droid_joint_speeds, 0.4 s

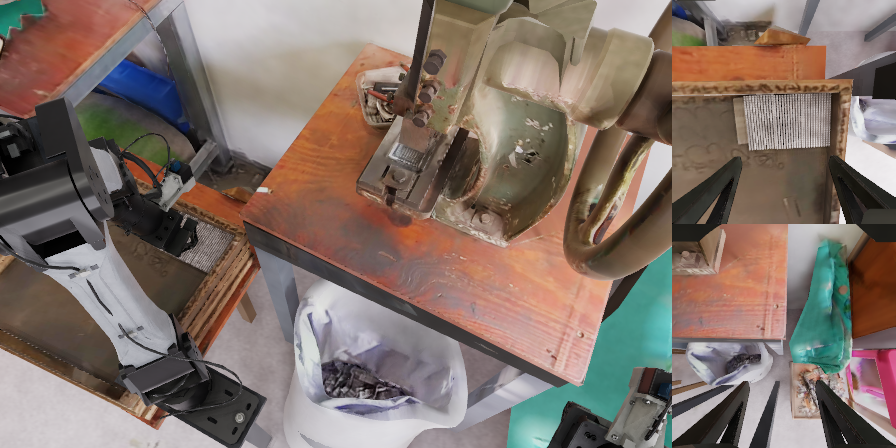R joints -37 38 25 -43 -23 -30, 190 -283 90, 64 0 -77, 0 -100 0, 70. L joints 52 108 45 -19 14 52, 217 431 -58, 28 -4 -96, -1 -100 4, 91. Camera -19 -27 726, 43 22 -87, 45 -89 0

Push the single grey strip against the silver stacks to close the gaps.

[0.00, 0.00, 0.00, 0.00, 0.00, 0.00, 0.24, 0.01, 0.00, -0.01, 0.00, 0.01, 0.01, 0.00]
